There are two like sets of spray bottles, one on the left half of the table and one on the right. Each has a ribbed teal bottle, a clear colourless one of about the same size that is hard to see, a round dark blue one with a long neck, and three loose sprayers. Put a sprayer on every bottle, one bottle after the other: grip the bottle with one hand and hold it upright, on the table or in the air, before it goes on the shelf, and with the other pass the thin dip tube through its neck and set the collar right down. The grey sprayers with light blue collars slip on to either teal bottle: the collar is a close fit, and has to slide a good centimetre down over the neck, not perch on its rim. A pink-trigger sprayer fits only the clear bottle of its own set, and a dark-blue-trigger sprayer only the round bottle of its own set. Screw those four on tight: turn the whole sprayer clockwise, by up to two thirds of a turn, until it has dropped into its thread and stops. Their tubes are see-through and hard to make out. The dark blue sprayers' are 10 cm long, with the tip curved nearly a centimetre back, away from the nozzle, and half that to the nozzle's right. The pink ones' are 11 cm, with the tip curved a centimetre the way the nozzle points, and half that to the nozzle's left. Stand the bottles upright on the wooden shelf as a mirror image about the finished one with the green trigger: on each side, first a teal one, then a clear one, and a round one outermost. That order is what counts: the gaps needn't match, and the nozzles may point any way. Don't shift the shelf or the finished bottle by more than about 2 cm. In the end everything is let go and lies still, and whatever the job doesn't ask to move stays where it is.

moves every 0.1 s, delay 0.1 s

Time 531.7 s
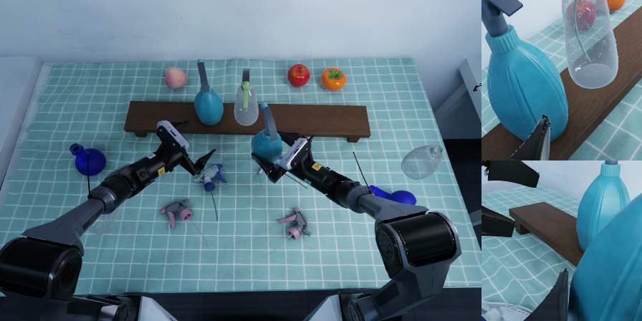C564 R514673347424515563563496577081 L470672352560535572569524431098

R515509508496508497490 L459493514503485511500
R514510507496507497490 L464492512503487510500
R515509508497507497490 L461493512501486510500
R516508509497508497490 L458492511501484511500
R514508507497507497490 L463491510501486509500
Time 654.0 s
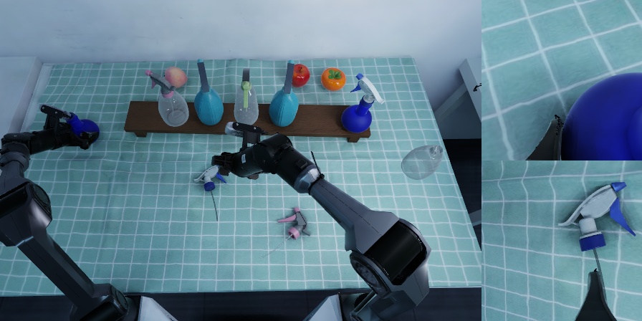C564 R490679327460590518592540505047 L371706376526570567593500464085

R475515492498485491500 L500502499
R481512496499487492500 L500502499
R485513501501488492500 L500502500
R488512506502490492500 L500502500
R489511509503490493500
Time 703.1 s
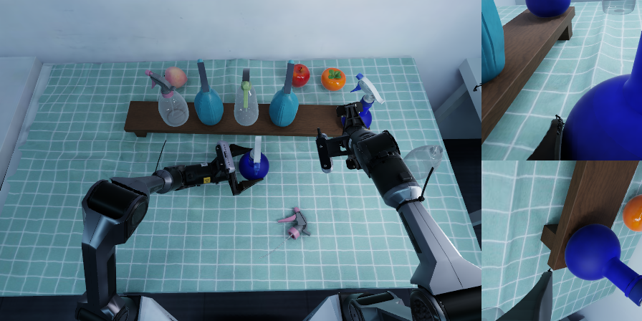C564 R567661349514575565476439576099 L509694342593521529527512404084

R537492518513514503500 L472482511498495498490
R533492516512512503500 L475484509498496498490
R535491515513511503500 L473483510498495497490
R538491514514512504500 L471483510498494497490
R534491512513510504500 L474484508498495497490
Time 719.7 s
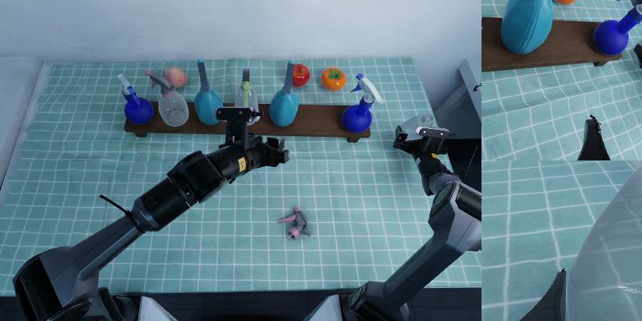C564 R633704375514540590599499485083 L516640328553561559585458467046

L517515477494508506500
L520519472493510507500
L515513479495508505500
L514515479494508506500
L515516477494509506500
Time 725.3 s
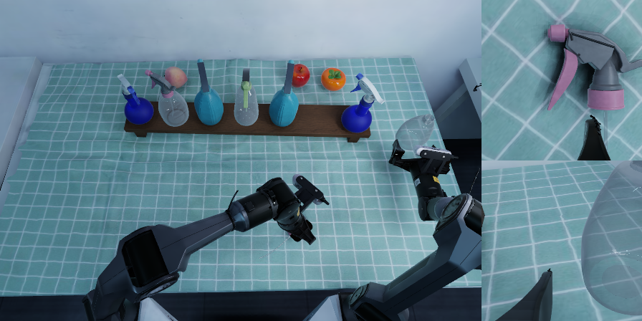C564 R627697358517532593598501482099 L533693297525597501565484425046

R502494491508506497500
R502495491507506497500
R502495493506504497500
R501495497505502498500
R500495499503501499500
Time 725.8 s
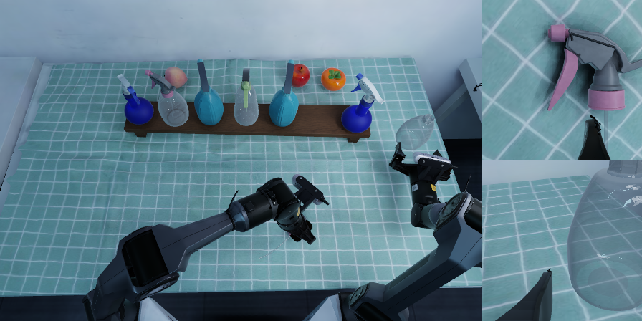C564 R628697355524524594597500475099 L533693297525597501565484425046

R500496499
R500496499
R500496500
R500497500
R500497500
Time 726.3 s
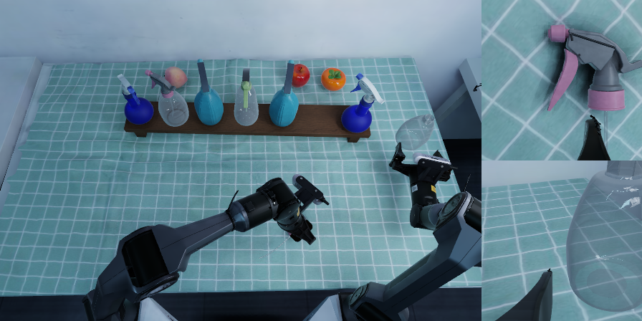C564 R628696354525523594597500475099 L533693297525597501565484425046

R500498500
hold
hold
R502502507 L502508499498500503500
R505504513 L504517499496501506500
R509509525 L505530498494501510500
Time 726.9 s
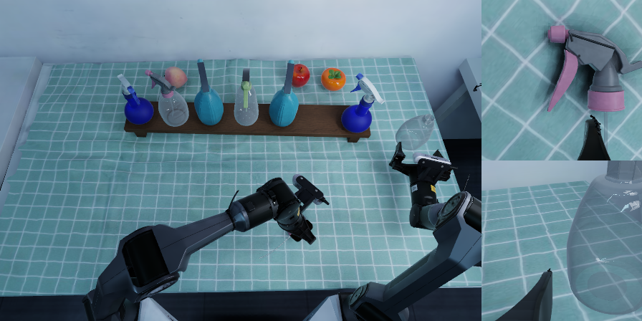C564 R628696355525522594597500475099 L533693297525597501565484425046

R512512532501500500500 L504539496493501512500
R510511525 L501532495494500510500
R510511522 L500526496495500508500
R509510521 L501520496497500505500
R509510521 L501518496498500504500
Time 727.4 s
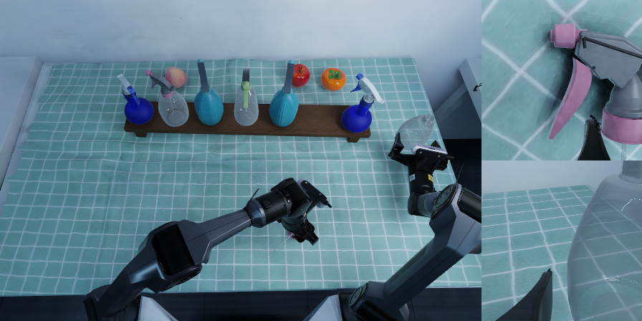C564 R631699365524520595597499475099 L535705297515599495566486426046

R507509516 L501515496498500503500
R506507514 L501512495498500503500
R506506512 L502510495
R506505512 L502508496
R505505511 L502507496
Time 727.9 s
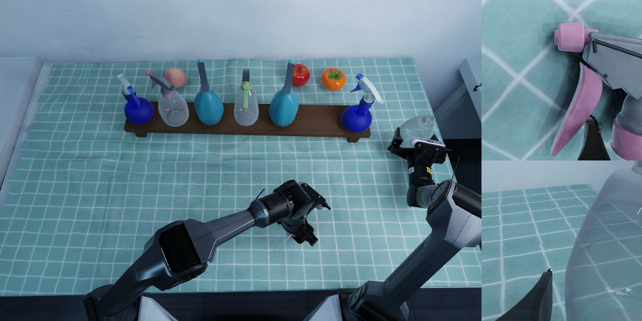C564 R632701371524520595597499475099 L535709297512599493567487427046

R504505509 L502507496
R504504508 L502506496
R505504509 L502505496
R505503508 L502505496
R503503505 L502505496
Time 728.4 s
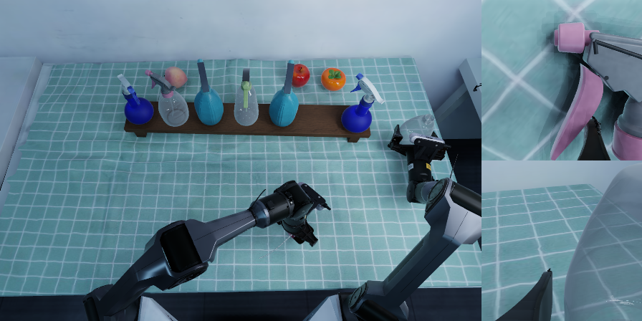C564 R633702374524520595597499475099 L535710297512599493567487427046

R502503503 L502505496
R502503502499501501460 L501504497500500500460
R503503502499501501460 L501501499500500500460
R503503502499501501460 L501500500500500500468
R502503501499500500460 L500500500500500500468
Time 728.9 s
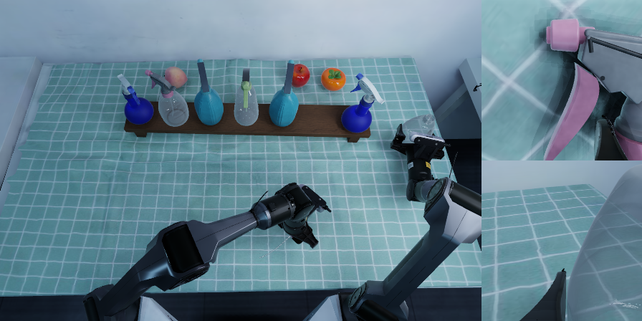C564 R634702375525520595597499475083 L535711296512599493566487426033

R501503500499500500460 L500499500500500500468
R501502500499500500460
R500502500
R500502500
R500502500
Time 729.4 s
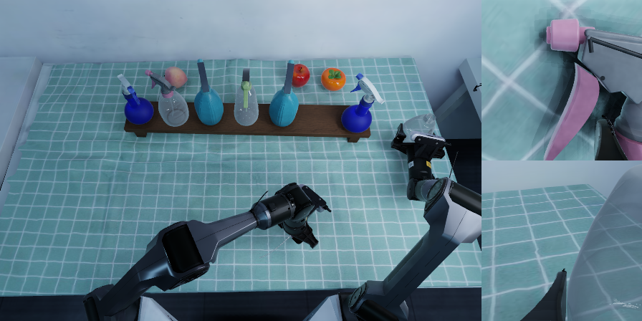C564 R634703375525520595597499475083 L535711296512599493566487426033

R500502499
R499502500
R499502500
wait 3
R499496499 L499492501
R499491499 L500484502501500499490
R499485497 L499473509504498497490
R498478496 L498464516508495494490
R497479497 L498468516508496495490
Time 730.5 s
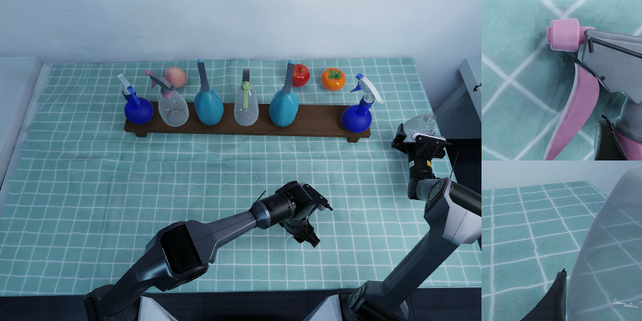C564 R634702375525523594597499474083 L536707296514599494567486427033

R494470495503499500490 L496467527511494493490
R492463493504498500490 L496466536514491491490
R488458488504497499490 L495461546517489488490
R485456486504497499490 L495456551519488486490
R483459484503497499490 L495458549519489486490
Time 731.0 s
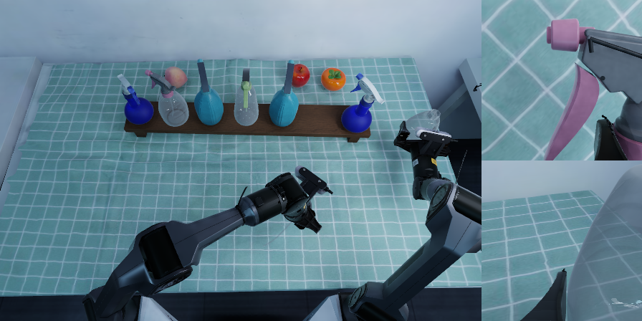C564 R631693372523523594597500476083 L536693306524596511572489432033

R483463484503497499490 L496461544518491486490
R485470486503497499490 L496469536515493489490
R481473487503496499490 L496469535514494489490
R477475487502495499490 L496466536514494488490
R478477489502495499490 L496468533513494489490
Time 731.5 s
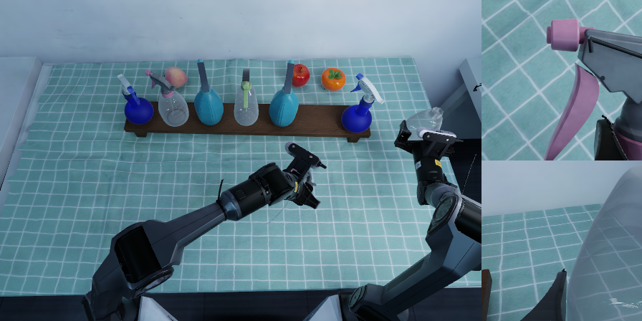C564 R625684366520523595598500479083 L535680320537587533578491438033

R475478490503494498490 L496466534514494488490
R471479490503493498490 L496464534515494487490
R473481491503493498490 L496467531514495489490
R470481491503493499490 L496464532515496488490
R468482491503492499490 L496461532515497487490
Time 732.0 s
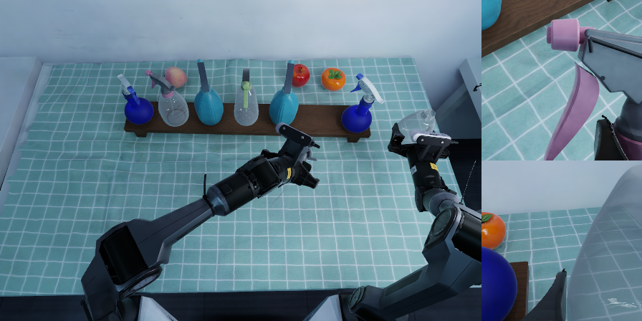C564 R616679362513524596599499487083 L535669331546574549580489442033

R470483493503492499490 L496465529514497488490
R469485494504491499490 L497462529515498487490
R466487494504490499490 L497459529516498487490
R469487495504491499490 L497463525514499488490
R466487495505490499490 L497461525515499487490
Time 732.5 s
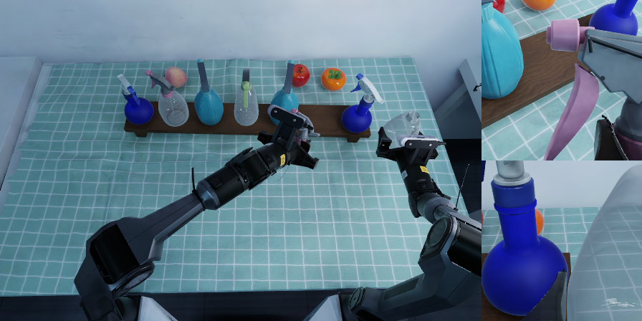C564 R605678359503526597600499497083 L535657342555557562580486442033

R463486495505489499490 L498458525516500486490
R468487496505491499490 L498463521514500488490
R465488497505490500490 L499460520515502487490
R462489497505488500490 L499456520517503486490
R469488497505490500490 L499462516514502489490
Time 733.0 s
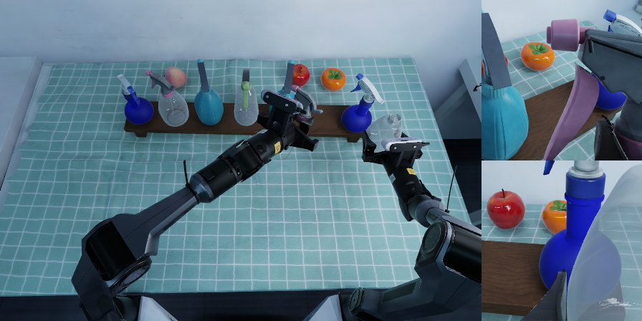C564 R593678357492526596600499509083 L536645350562536569578482440033

R465489497505489500490 L500460515515504488490
R460491497505488500490 L502457515517505487490
R455492497505486501490 L505454515520508485490
R452493496505485501490 L506454513519511484490
R452495497505484501490 L508459507519514486490
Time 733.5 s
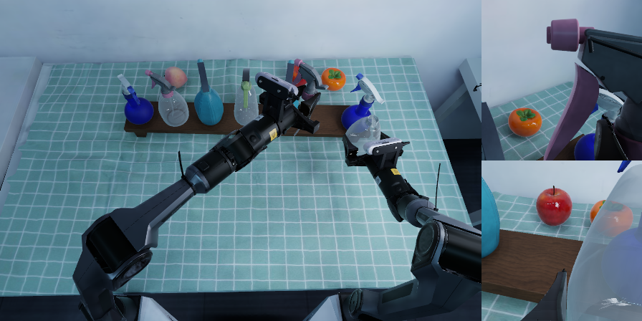C564 R578679357478525594597499523083 L538630357570510571571482432033

R452498498504484501490 L509464502518516487490
R453499498504485501490 L510471497517518489490
R454499498504485501490 L510477494515520491490
R456498499504486501490 L510487491513521494490
R461497500505487501490 L508494490511520497490
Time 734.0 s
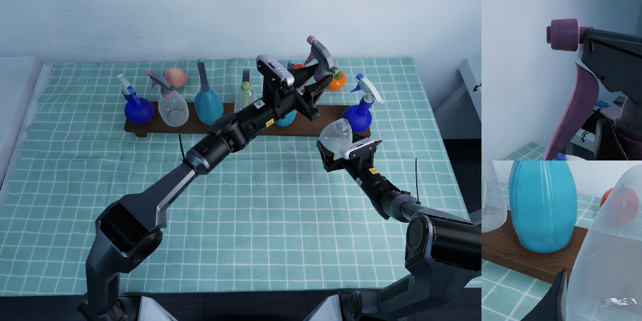C564 R560682355459526588591500542083 L542618358583484553551488415033

R469494501505489501490 L506498491508516499490
R475492502505491502490 L504504491506515501490
R478491502505493502490 L503507492505514503490
R481491502505494502490 L502509493504513503490
R484490502505495502490 L501508495503510503490
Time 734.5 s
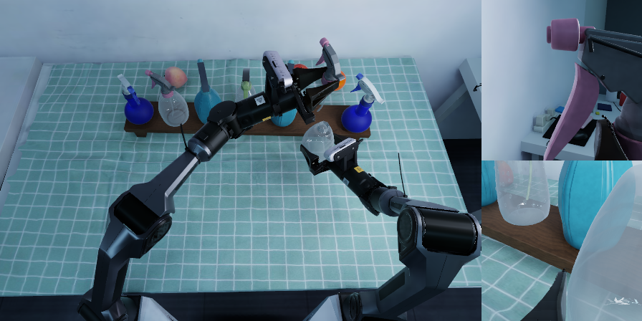C564 R549685355449526582585500553083 L546619355593479531531495405033

R487489502505496502490 L500507496503508503490
R488489502505496502490 L499507497502506503490
R488489502505496502490 L498507498502505503490
R488489502505496502490 L497507498501505503490
R488489501505496502490 L497507499501505502490
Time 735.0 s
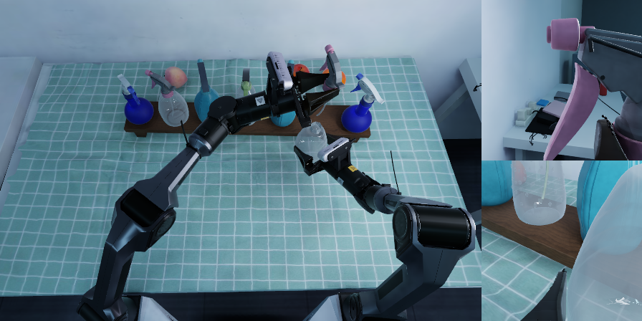C564 R546686355446526580583501556083 L547622353596481522522498403033

R491489501505497502490 L497504500501503502490
R494488501505497502490 L497502501
R496488501506498502490 L497501501
R496487502506498502490 L496500501
R496487501505498502490 L496500501
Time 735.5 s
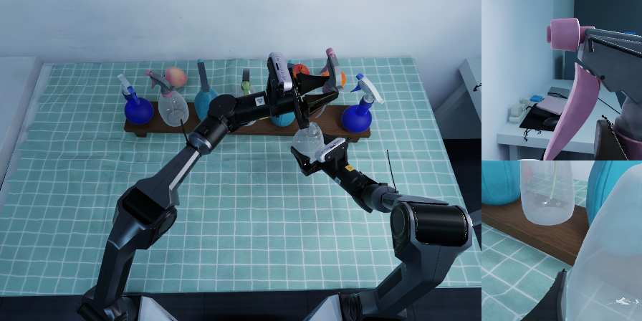C564 R543686355444526579581501558083 L547623353597483519519499402033

R497487501505499502490 L496500501
R498489501504499501490 L497500501
R499492501503499501490 L498500501
R500494501
R500496500
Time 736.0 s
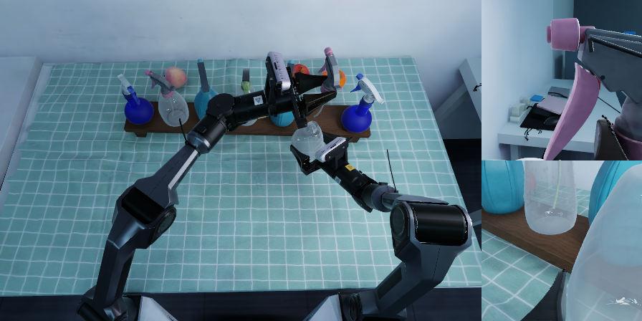C564 R543684356442522579581500559083 L546624353597483519519499402033

R499498499
hold
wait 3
L500502499
L501505498
L501510496500500501490
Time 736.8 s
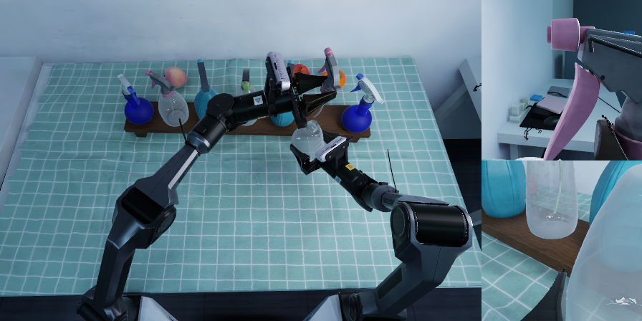C564 R542683356442521579580500559083 L546624353597484518518499402033

L502512495
L501513495500500500490
L500514496
L500518498
L499521500
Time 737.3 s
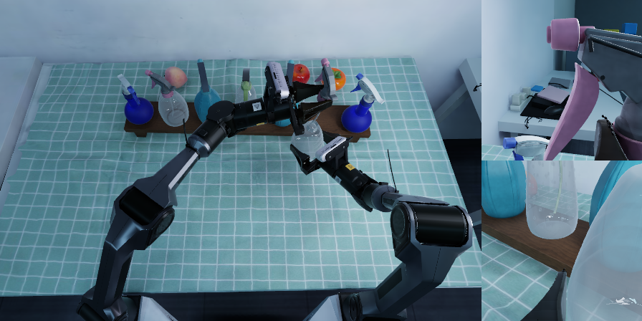C564 R542683356442521579580500559083 L546632353597486519519498402033

L498526502
L498531503
L499537504
L499540505
L499538505
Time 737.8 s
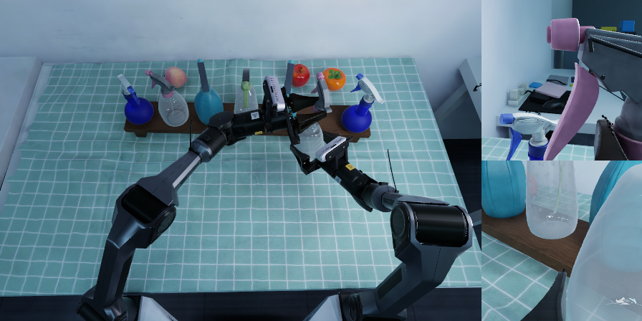C564 R542683356442521579580500559083 L546642353597485518518499402033

L499535503
L499527502
L499521502
L500516502
L501514502
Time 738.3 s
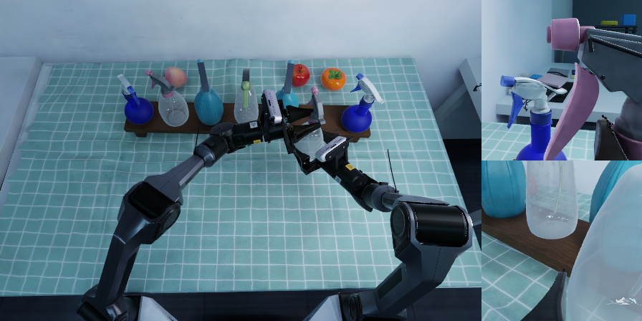C564 R542683356442521579580500559083 L545654353597486518518499402033

L501513504
L502512506
L499509505
L495505502
L494503497
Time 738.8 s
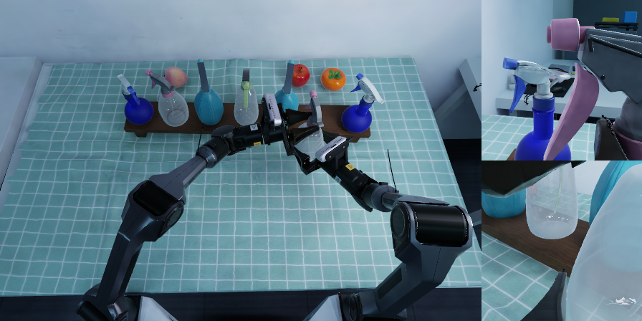C564 R542683356442521579580500559083 L545659355597486518518498402033

L495504492
L499504492
R502499501 L503504493
R502499502 L506505497
R502499502 L507506501
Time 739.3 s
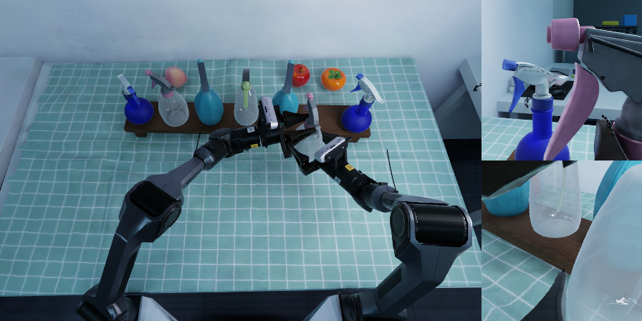C564 R542684355441522578580500560083 L544659353597484518519499402033

R502499502 L508506502
R502499501 L505506503
L502506503
L501505502
L501505501
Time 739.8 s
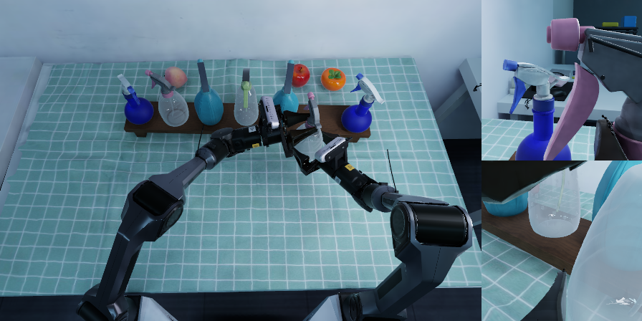C564 R542684355442522578580500560083 L545659354597484518518499402033

L502505500
L503505500
L502505500
L502506500
L502505501
L501505501
L501505501
L501504501
L501504501
L500504501
L500503500
L500503500
L500503500
L500502500
L500502500
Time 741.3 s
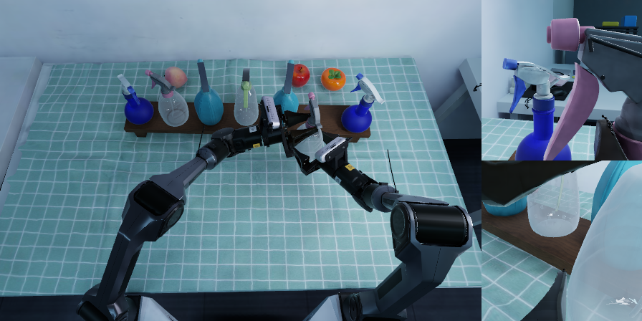C564 R542684355442522578580499560083 L545659354597484518519499402033

hold
L499498499
L499496499
L499496499
L500496499
L500497499
L500497499
L500497499
L500498500
L500501500500500500490
L500500500500500500517
L501500500500500500517
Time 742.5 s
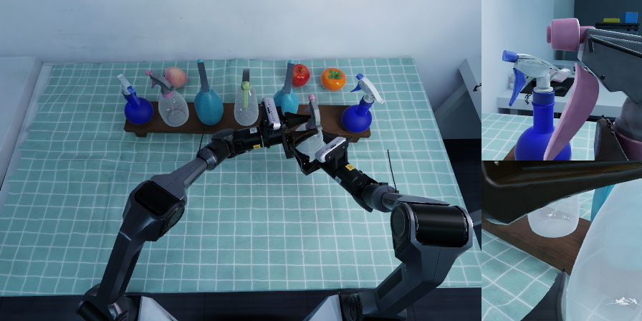C564 R542684356442522578580499560083 L545661354597485519519499402033

L501500500500500500515
hold
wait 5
L494501500
L487502499
L474500496
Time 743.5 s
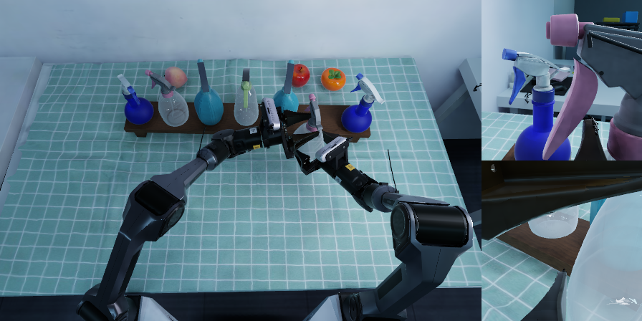C564 R542683356442522579580500559083 L545662354597486519519498402048

L463493494500499500500
L459479495500496500523
L461470495499493501523
L470471496499494500513
L475468501497490501500
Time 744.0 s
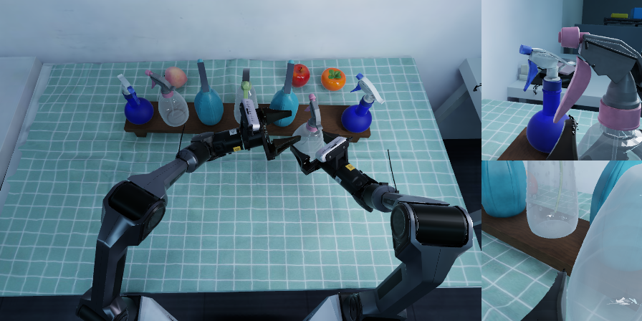C564 R542683356442521579580500559083 L533660352597489523523496403070

L476468509494485502500
L480474510493485502500
R493501499500498499490 L478471513491483500500
R487502498500497499490 L476470514489482499500
R489503499500497499490 L482477512491486499500
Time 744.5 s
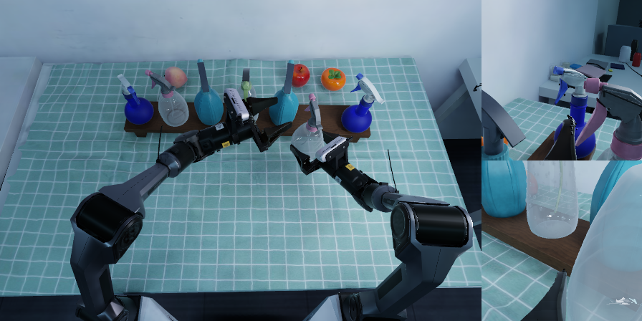C564 R542683356442521578580500560083 L523646355591493541540492409071

R483505497500495499490 L480476511490485498500
R479506496499494499490 L477475510488483497500
R471508493499491499490 L472473508485481496500
R466510491499489499490 L471472506483481495500
R464511489499488498490 L470475502482482493500
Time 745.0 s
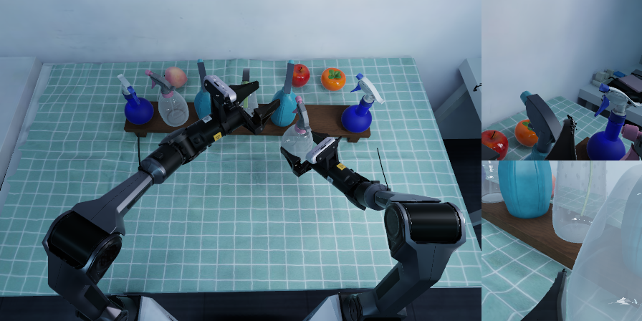C564 R534684354436521574575499566083 L513635360578498562561479423071

R463511488499488498490 L470479500482482493500
R463510486499488498490 L470484497481483492500
R463511485499488498490 L470486495481483491500
R464511484499488498490 L470490491480484491500
R464511483499488498490 L470493489480485490500
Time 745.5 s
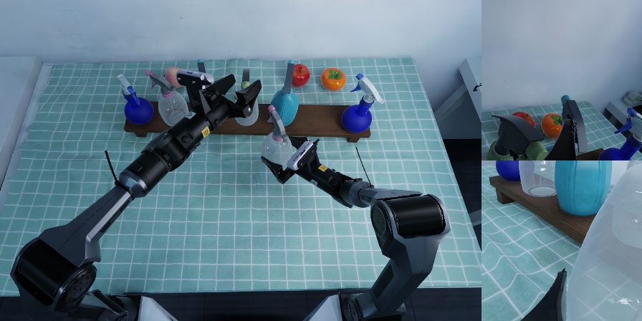C564 R519686349425522562564498577083 L500626360560508580574457448071

R465511482499488498490 L472496486480486490500
R465511481499488498490 L473499484480487490500
R466511480499488498490 L474502480479488489500
R466511479499488498490 L475504478479488489500
R467512478499488498490 L477507475479489489500
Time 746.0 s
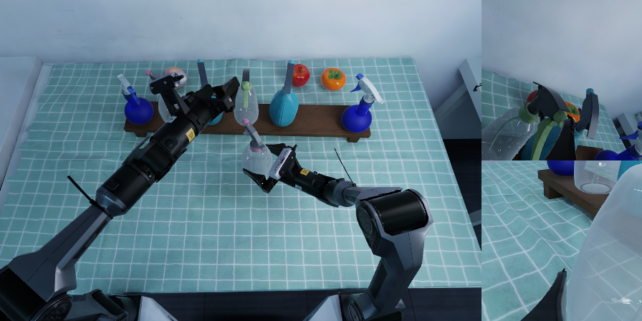C564 R505689342417524550551497586083 L489624354545523586574437478071

R468512477499488498490 L478509474479489489500
R469511476499488498490 L479511472478490490500
R469511475500488498490 L481513470478490490500
R470511474500488499490 L482515467478491490500
R470511473500488499490 L484517466478491490500
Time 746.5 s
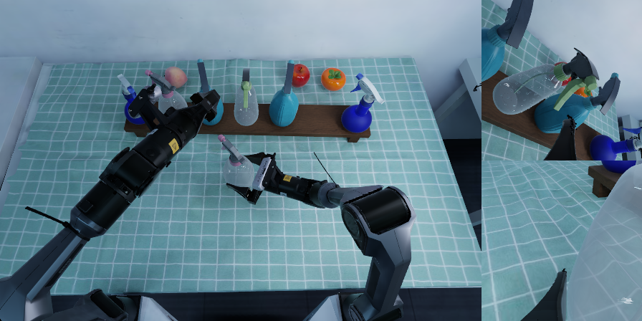C564 R493692333410525536536496593083 L480627343536541584565425509071

R471511473499488498490 L485519464478491490500
R472511472499488498490 L486520463477491491500
R473511471499488498490 L487522461477491491500
R474513470499488498490 L487523460477492492500
R475512469499488498490 L488524459477492492500
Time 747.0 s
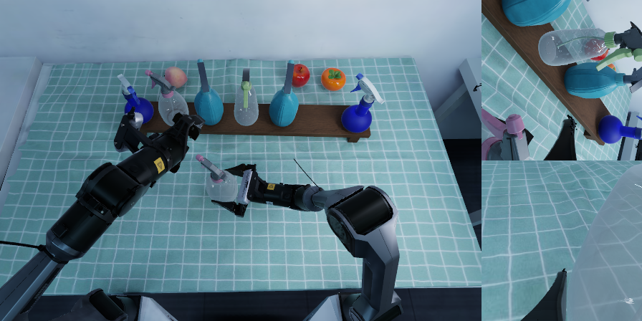C564 R481695323406526521521495598083 L474633329532560573551424540071

R476512469499488498490 L489525458476492493500
R484509478500492499490 L494517471483494495500
R485509478500492499490 L494519470484494496500
R483509475500491498490 L493521467482494496500
R487508480499493498490 L494517473486495497500
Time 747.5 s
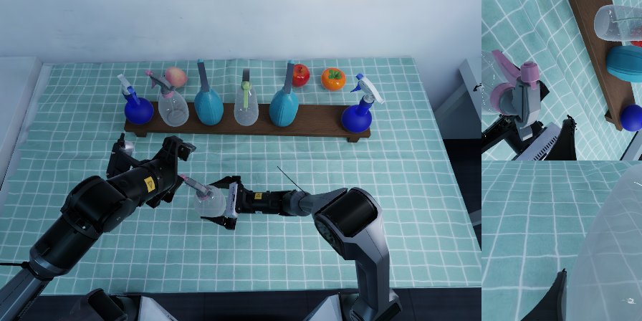C564 R473698313404527509508495600083 L470641316531574559539433564071

R486509477499492498490 L494520471484494497500
R486511476499492498490 L494521470483494497500
R489510480499493498490 L494519474485494498500
R491509481499494498490 L496518475486494498500
R492508483499494498490 L496517479488495499500
